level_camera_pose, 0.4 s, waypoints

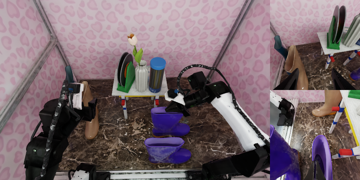R 147 593 364, -78 62 -1, 1 3 100, 2. L -205 476 346, 18 34 92, 98 0 -20, 64. Camera 892, -2 77 64, 100 2 0
R537648341422562499501503600002 L449619336518534592598500480064

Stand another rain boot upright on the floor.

R538649340422563497502507600002 L449619336519534592598500480064
